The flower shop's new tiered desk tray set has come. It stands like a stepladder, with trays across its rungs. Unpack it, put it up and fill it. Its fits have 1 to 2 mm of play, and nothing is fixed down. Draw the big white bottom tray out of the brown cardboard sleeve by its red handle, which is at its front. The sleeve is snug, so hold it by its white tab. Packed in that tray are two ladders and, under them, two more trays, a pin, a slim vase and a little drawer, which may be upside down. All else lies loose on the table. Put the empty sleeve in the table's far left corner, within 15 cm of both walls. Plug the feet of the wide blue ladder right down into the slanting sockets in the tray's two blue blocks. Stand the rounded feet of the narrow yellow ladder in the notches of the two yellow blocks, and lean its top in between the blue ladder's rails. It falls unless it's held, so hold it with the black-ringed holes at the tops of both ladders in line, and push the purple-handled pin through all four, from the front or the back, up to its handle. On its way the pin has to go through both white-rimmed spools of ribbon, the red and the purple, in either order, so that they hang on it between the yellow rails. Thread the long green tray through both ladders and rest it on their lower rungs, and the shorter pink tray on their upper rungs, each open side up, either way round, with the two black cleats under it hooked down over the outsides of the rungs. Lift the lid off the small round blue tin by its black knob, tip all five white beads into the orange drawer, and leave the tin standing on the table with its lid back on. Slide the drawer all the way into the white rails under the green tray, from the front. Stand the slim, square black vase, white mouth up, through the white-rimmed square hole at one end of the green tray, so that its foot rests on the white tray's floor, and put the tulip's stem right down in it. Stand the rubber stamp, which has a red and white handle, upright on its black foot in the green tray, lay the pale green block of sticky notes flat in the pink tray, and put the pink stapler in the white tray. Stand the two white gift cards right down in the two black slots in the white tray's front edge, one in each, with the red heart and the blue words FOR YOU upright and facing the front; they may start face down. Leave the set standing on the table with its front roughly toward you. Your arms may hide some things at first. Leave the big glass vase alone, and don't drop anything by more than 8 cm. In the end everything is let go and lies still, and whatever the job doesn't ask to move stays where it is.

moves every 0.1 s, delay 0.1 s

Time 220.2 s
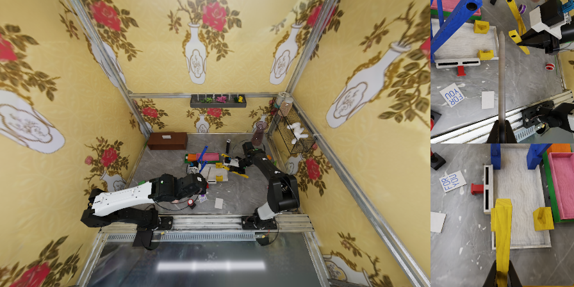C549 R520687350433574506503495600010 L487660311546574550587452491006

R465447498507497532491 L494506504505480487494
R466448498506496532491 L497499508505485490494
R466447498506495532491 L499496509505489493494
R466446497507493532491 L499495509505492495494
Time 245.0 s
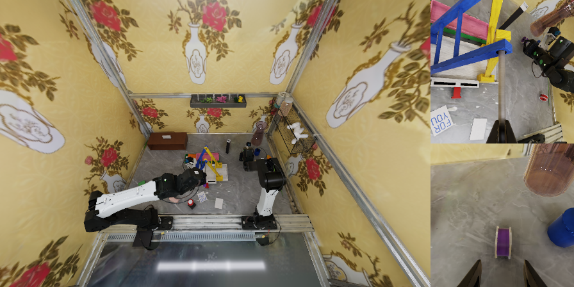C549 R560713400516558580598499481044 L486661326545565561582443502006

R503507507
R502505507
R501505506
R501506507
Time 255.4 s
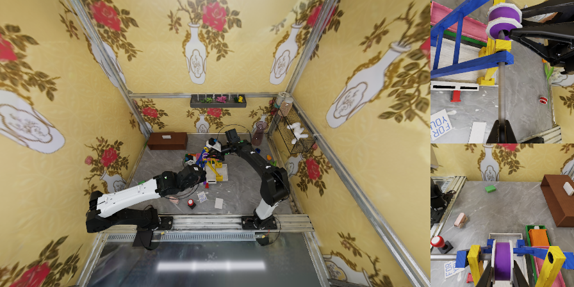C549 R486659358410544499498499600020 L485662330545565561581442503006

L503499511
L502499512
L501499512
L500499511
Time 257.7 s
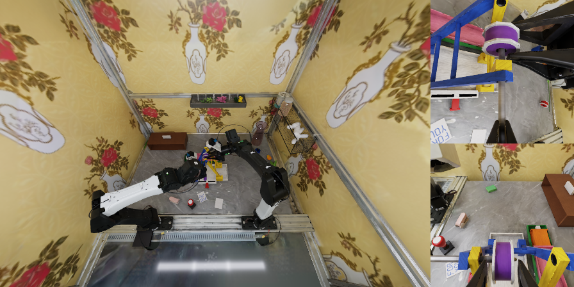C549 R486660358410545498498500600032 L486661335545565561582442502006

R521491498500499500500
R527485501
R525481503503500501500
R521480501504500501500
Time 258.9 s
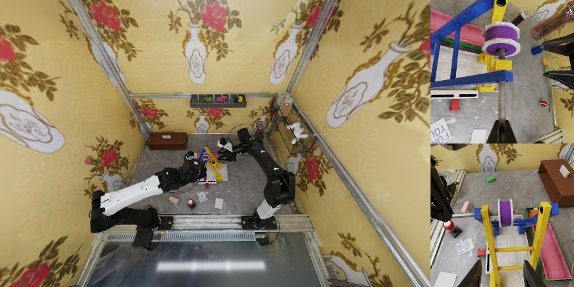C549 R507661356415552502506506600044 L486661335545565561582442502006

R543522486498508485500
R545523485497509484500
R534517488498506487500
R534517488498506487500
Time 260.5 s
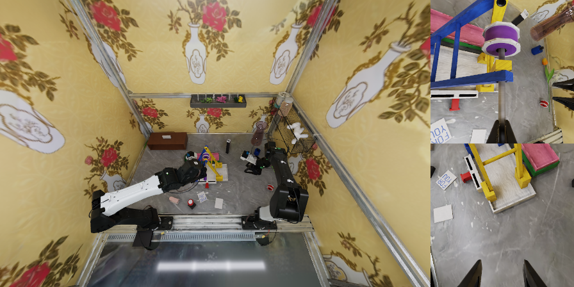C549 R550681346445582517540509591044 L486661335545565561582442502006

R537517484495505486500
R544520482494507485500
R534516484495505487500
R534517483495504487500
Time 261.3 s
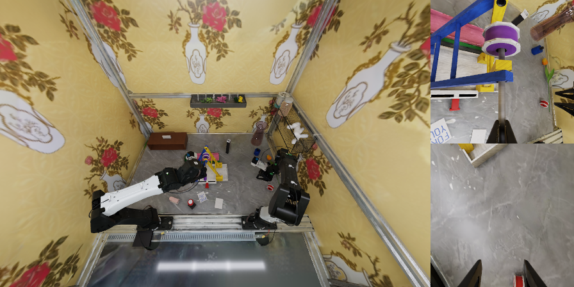C549 R571690339464592516556507583044 L486661335545565561582442502006

R538517487496505486500
R544520484495507485500
R536516487496505487500
R532515488495504488500
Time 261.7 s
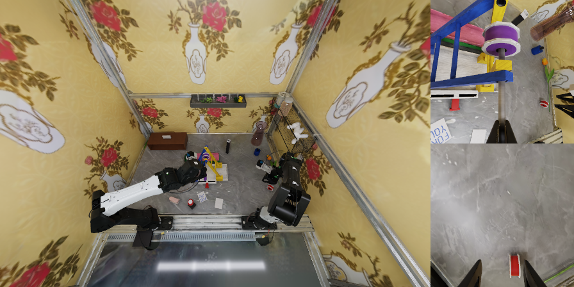C549 R581695336475595516562503578044 L486661335545565561582442502006

R529514488495504489500
R529515487494504490500
R526514488494504491500
R522512489494503492500
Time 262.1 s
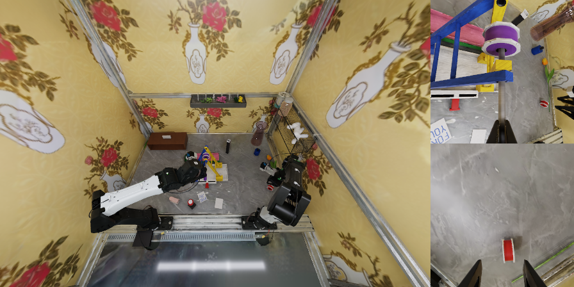C549 R588698334482597515566500575044 L486661335545565561582442502006

R517510491495502494500
R515509490495501494500
R513508490496501495500
R513508490495501495500
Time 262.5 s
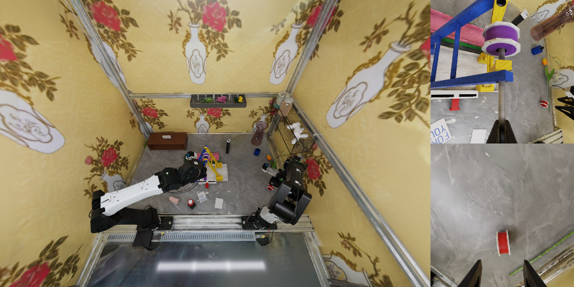C549 R592700333486598514568499573044 L486661335545565561582442502006

R513508490495502496500
R513508490495502496500
R511507490496501496500
R508506491496500496500
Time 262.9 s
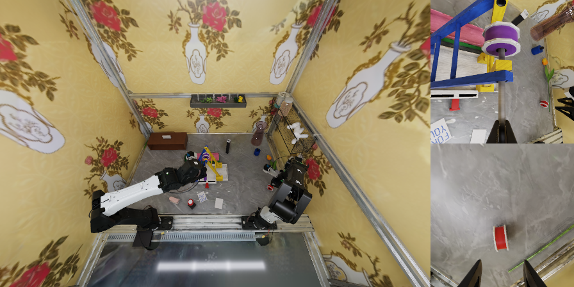C549 R594701332488598513570499571044 L486661335545565561582442502006

R506505492496499497500
R505504493496500497500
R505504493496500497500
R505503493496500497500
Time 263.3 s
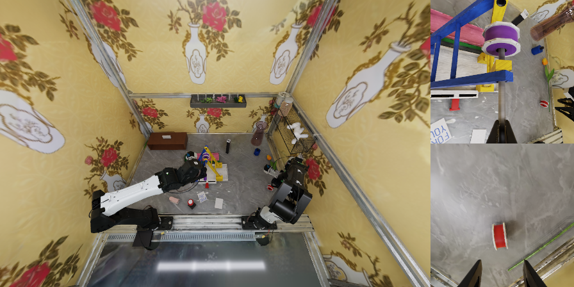C549 R595701332489599513570498571044 L486661335545565561582442502006

R503503494497500498500
R502502495
R501502497
hold
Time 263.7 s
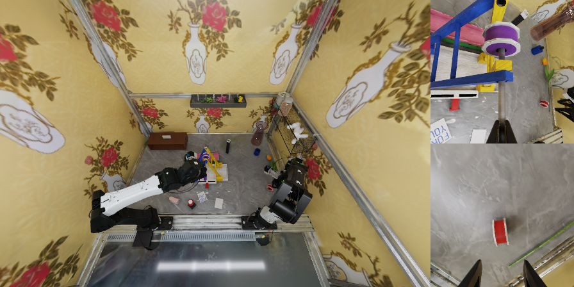C549 R596702330491599510570499571044 L486661335545565561582442502006

hold
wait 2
R500507504501500500500
R500515507502500499500
R499521507
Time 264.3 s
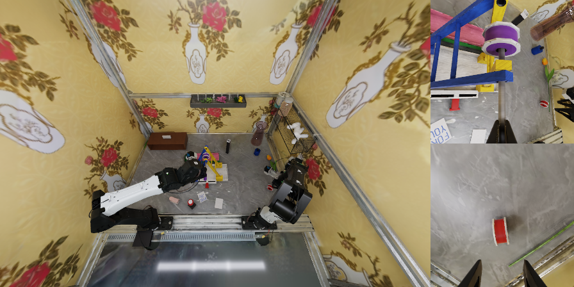C549 R596705330491599509570500571044 L486661335545565561582442502006

R499521507
R500517508503501499500
R500513509503501498500
R499510508
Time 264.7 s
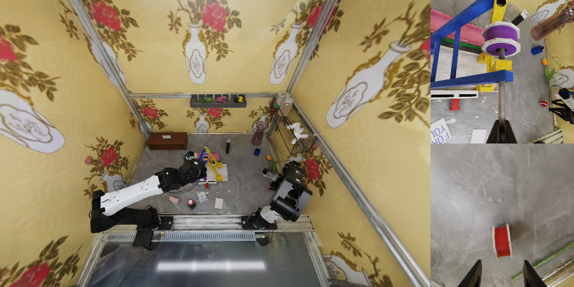C549 R595711330491599510570499571044 L486661335545565561582442502006

R498509506501501499500
R498508505
R498509504
R498509503500501500500
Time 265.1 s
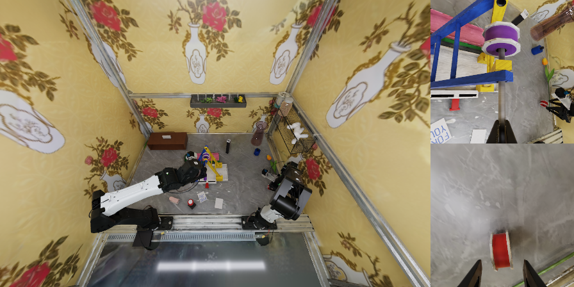C549 R595714331491599509570499571044 L486661335545565561582442502006

R498507503
R499504503
R499501503
R499500503
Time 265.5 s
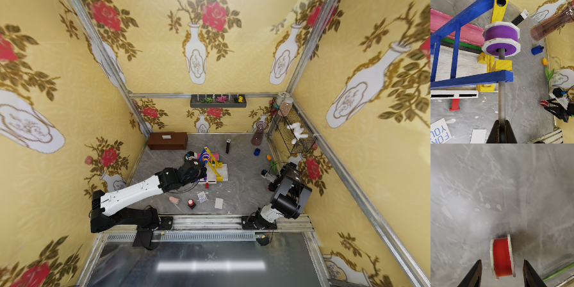C549 R595715331491599509570499571044 L486661335545565561582442502006

R498500503
R498500503
R499500502
hold
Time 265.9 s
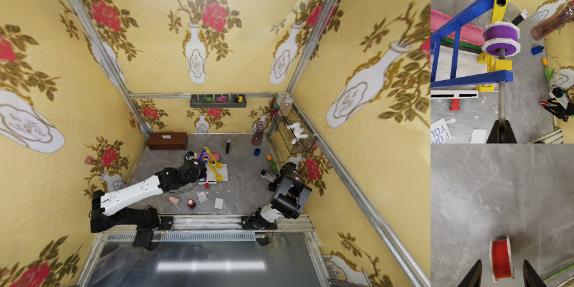C549 R594715331492599510570499571044 L486661335545565561582442502006

hold
hold
R500500500500500500460
R500500500500500500460
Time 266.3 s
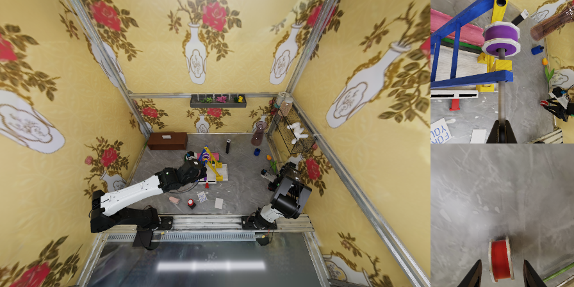C549 R595715331492599510571499571022 L486661335545565561582442502006

R500500500500500500478
R499500499500500501481
R499500499500500501481
R499500499500500501481
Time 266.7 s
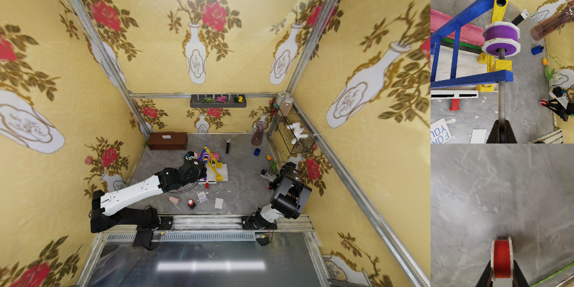C549 R595715331492599510571499571020 L486661335545565561582442502006

R498495497
R496490496
R496481496501500500490
R498473498
R500469502
R501469505503500500490
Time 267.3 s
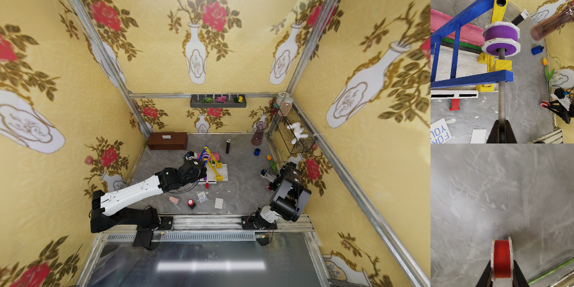C549 R594711330492599510571499571020 L486661335545565561582442502006

R490474506503498504490
R479477507503497507490
R467475512505494510490
R461472516506493512490
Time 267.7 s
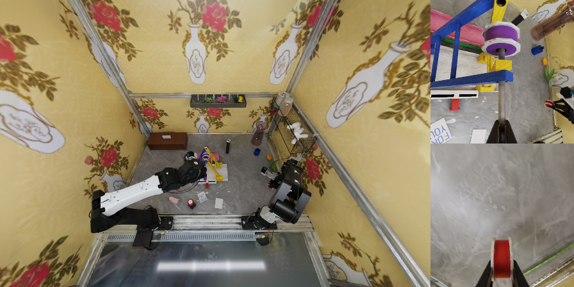C549 R590706332488599510568501573020 L486661335545565561582442502006

R461470517507493513490
R460469518508494514490
R458469517508494514490
R456468518508493514490
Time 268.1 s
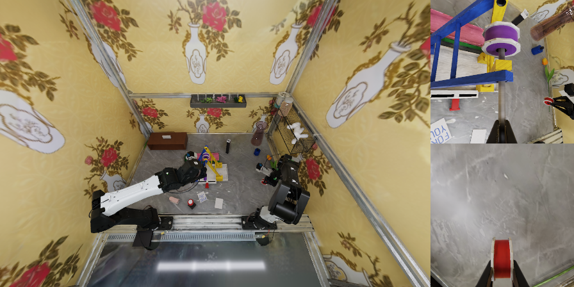C549 R579700337476596513561505579020 L486661335545565561582442502006

R466473514507495512490
R467473514507495512490
R465472515506495513490
R458468518507493514490
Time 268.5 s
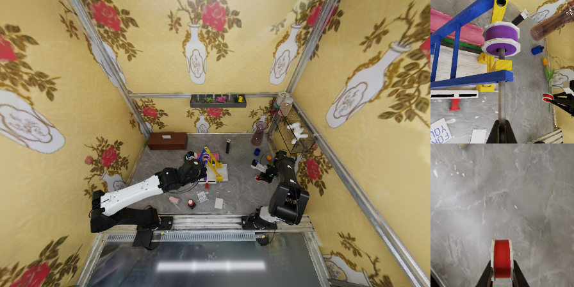C549 R569695340467593514555507583020 L486661335545565561582442502006

R467472515506495512490
R466474514506495513490
R464474514505494514490
R457471517506492515490
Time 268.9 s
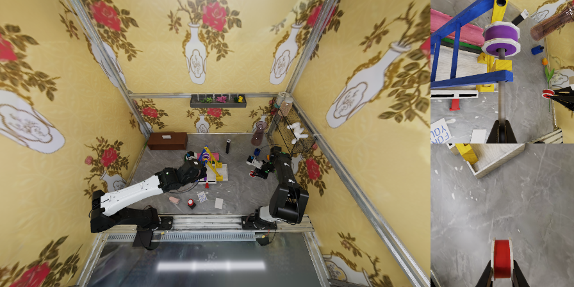C549 R559688344457589516547507588020 L486661335545565561582442502006

R466475515505494513490
R467475514505495514490
R465473515505494514490
R458469517506492516490
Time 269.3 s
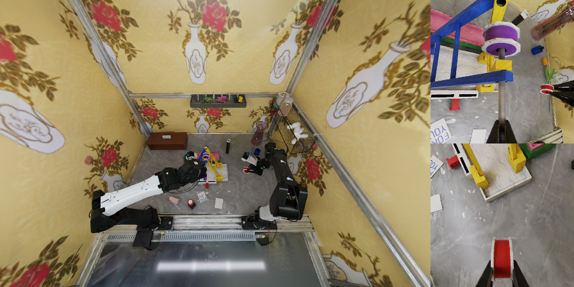C549 R549683348448584515540508591020 L486661335545565561582442502006

R466473514505494513490
R466473514505494514490
R464472516505494514490
R458468519507492516490
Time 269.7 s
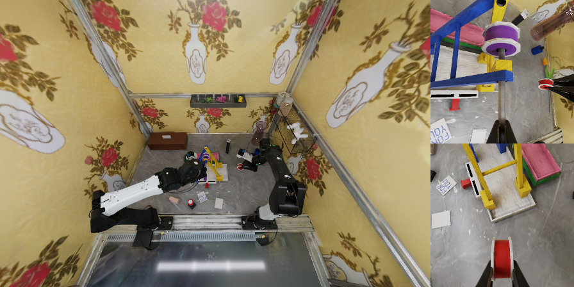C549 R539678352439578513532509594020 L486661335545565561582442502006

R466472516506494514490
R466471516507494515490
R464469518507493515490
R458466520508491516490
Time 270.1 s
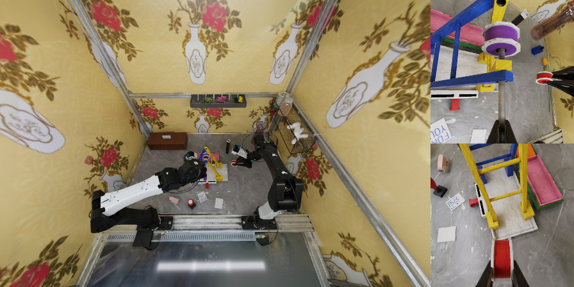C549 R529673355431572510524510597020 L486661335545565561582442502006

R466470517507493514490
R466470516507493515490
R464468516507493515490
R458465518508491517490
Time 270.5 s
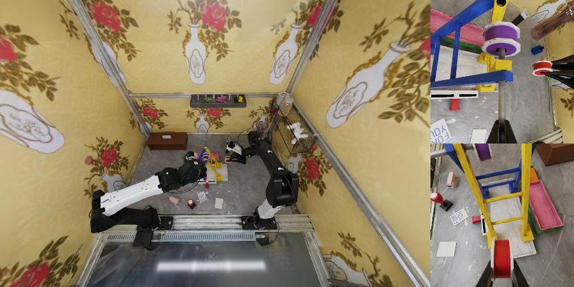C549 R519668359424564507516508598020 L486661335545565561582442502006

R467469515507493514490
R470471513506493514490
R473472513505494513490
R472473512506493513490
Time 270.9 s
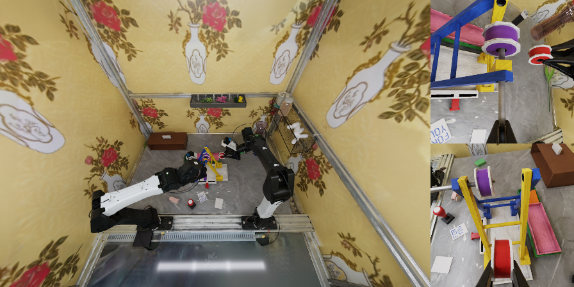C549 R510663363418557503508506599020 L486661335545565561582442502006

R474474510506494512490
R478476509505495511490
R483478508505496509490
R485480507505496508490
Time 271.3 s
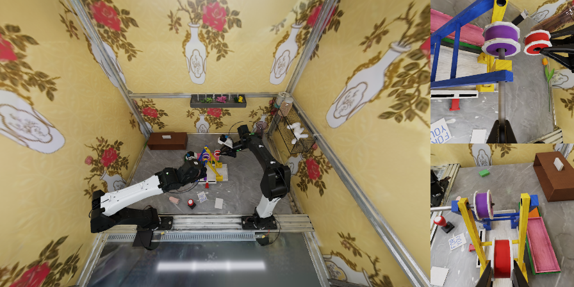C549 R504660365415552501504504600020 L486661335545565561582442502006

R487481506505496508490
R486481506504496508490
R486481506504496508490
R486481506504496508490
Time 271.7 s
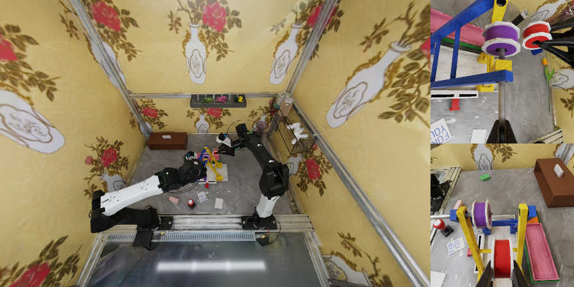C549 R501659366414550500502504600020 L486661335545565561582442502006

R487482505505496507490
R490483504504497507490
R492484504504497506490
R494485503504498506490
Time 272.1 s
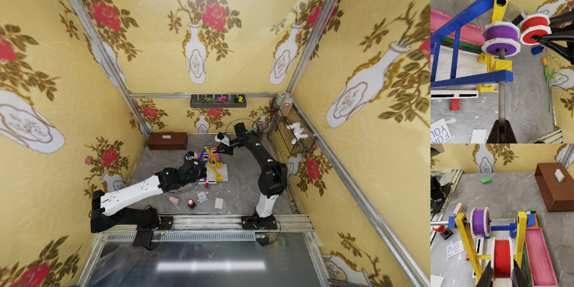C549 R499658366413549499500503600020 L486661335545565561582442502006

R494486503504498506490
R495487502503498506490
R495487502503498506490
R496488501503498505490
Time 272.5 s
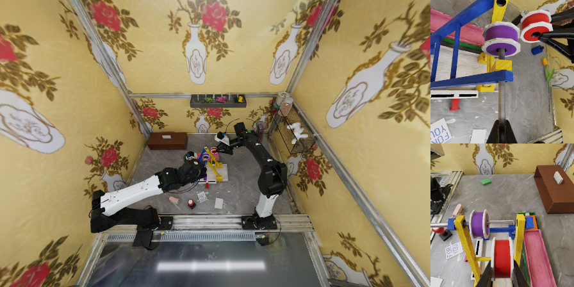C549 R499657367412547499500502600020 L486661335545565561582442502006

R497491502503499503490
R498494501
R499497501
hold
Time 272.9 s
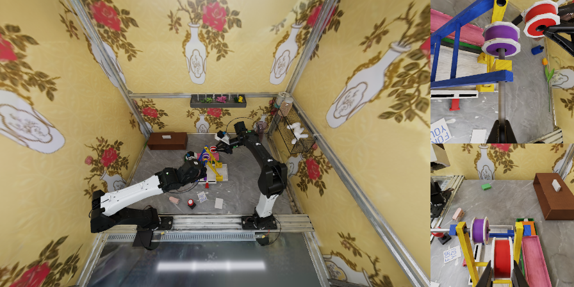C549 R498654367410544499499500600020 L486661335545565561582442502006

hold
hold
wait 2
R495503501
R489505503500501500490
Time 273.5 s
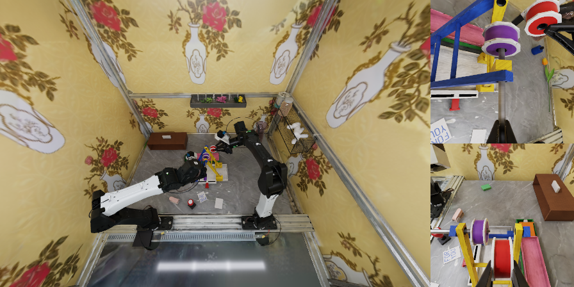C549 R498654367410544499499500600020 L486661335545565561582442502006

R484509503
R483513503
R489514503
R492513504
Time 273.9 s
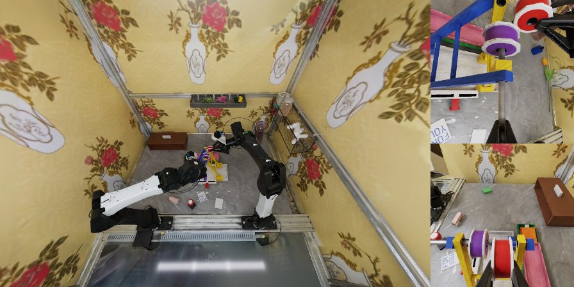C549 R492655366409542497497499600020 L486661335545565561582442502006

R493513505501503498490
R493515504500502497490
R494514504500502497490
R495513504500502497490
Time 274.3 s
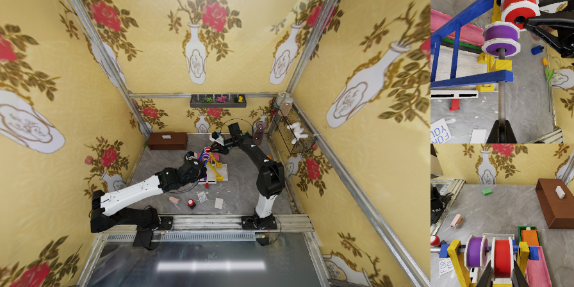C549 R489655366409542497496499600020 L486661335545565561582442502006

R495515504500502497490
R495517503499502496490
R494519503499502496490
R497517503499503496490
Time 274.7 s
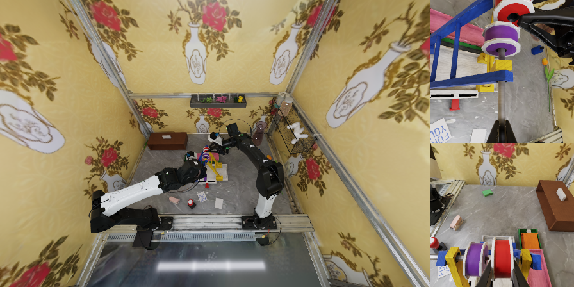C549 R487656366409542497496499600020 L486661335545565561582442502006

R500516504499503497490
R502514505499503497490
R502512505500503497490
R503511504500502497490
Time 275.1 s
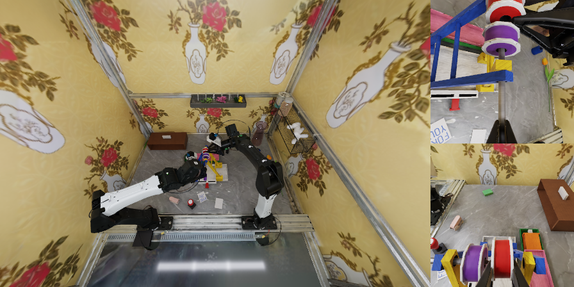C549 R486657366409542497496499600020 L486661335545565561582442502006

R503511504500502497490
R503510503500502497490
R502508503
R501505502
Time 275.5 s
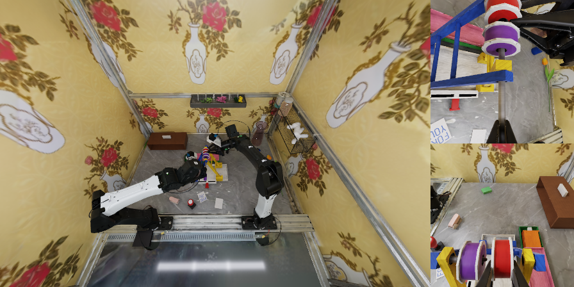C549 R486660366410544498498500600020 L486661335545565561582442502006

R501502502
hold
hold
hold
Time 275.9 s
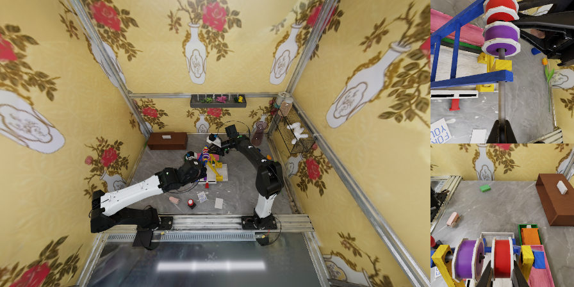C549 R486660367410545499498500600020 L486661335545565561582442502006

L500499503
L501499507500501500494
L501499511
L501499513
L502499514
L502498514
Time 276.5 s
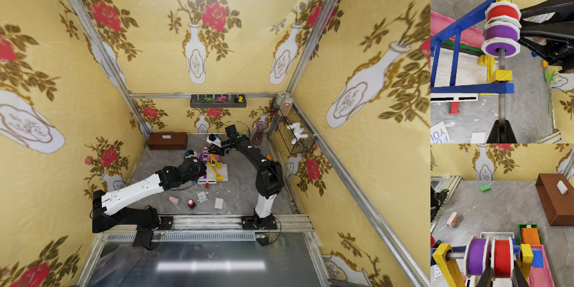C549 R486660367410544499498500600020 L485661339545565561581442503006

L501498514
L501499514500501501494
L501499510
L501499506
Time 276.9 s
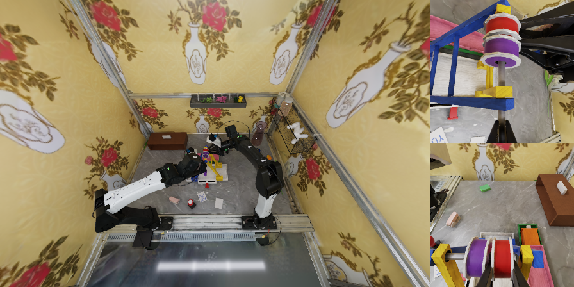C549 R486660367410544499498499600020 L485661342545566560581441503006

L501499503
L501499502
L501499502
L501499502
L500499502500501501532
L500500501500501501532
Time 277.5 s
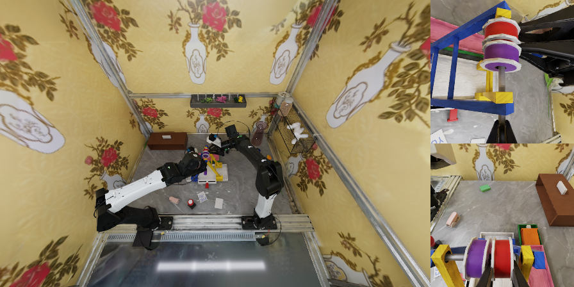C549 R486660367410544499498499600020 L486661343546565561581442502026

L500501500500501501523
L499503499
L499504499
L499504499
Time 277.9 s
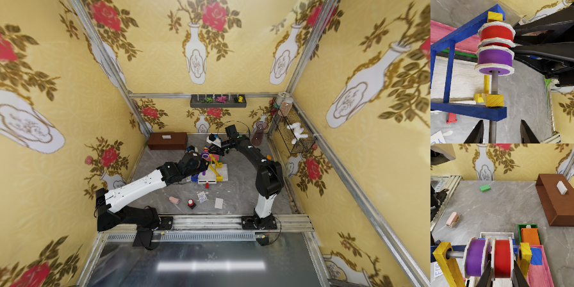C549 R486660367410544499498499600020 L486660343546565561581442501037

L499504493
L499504487499498501500
L498504481
L496505478499497501500
L493504484499496501500
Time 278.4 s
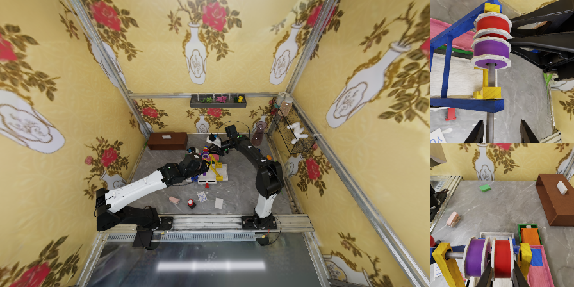C549 R486660367410544499498499600020 L488661339546565560582442500037

L491504486499496501500
L491504487499496500500
L492504485499496500500
L492504488500496500500
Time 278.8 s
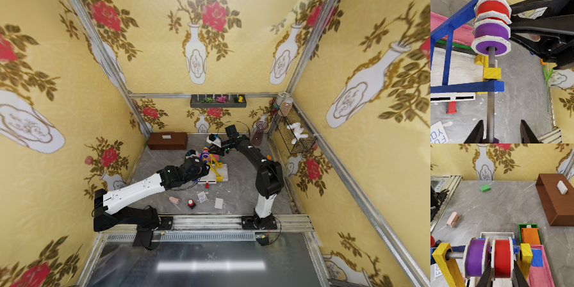C549 R486660367410545498498500600020 L487661336546565560581442501037

L493503490500496501500
L493504490500497501500
L494503489
L493503488
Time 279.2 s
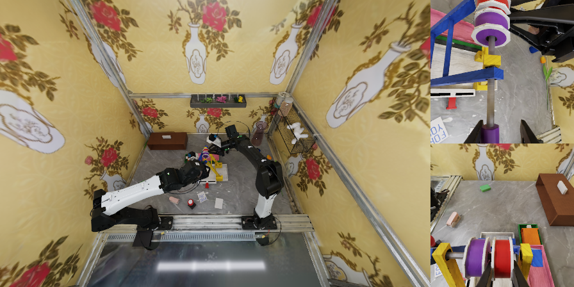C549 R486660367410545498498500600020 L488661333546565560582442500037

L493503491
L492504494499497501500
L492504496499497501500
L492504497
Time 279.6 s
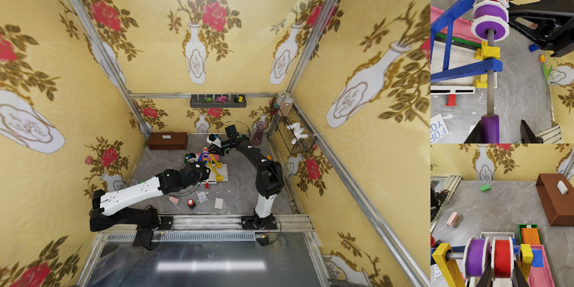C549 R486660367410544498498500600020 L488661332546565560582442501037

L493503497
L493503497
L494503497
L495502498
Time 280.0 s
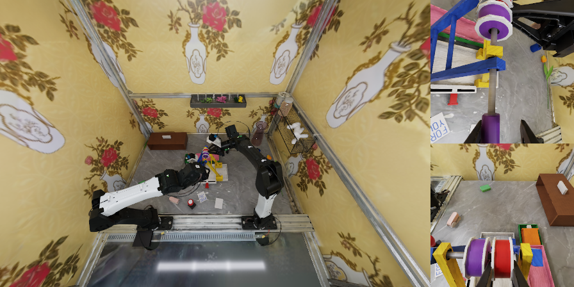C549 R486660367410544498498500600020 L487661331545566561582442502037

L497501499
hold
hold
hold
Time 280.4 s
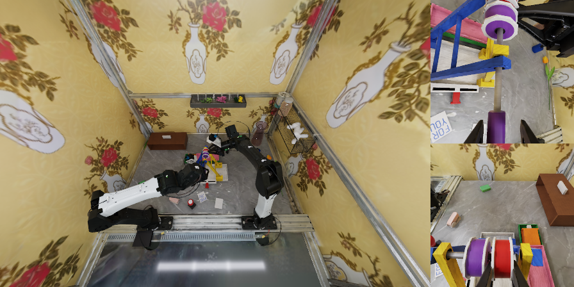C549 R486660367410544498498500600020 L486661331544566561582443503037

hold
R498500500 L501500500500500500462
R496500500 L501501500500500500462
R497500500 L501500500500500500485
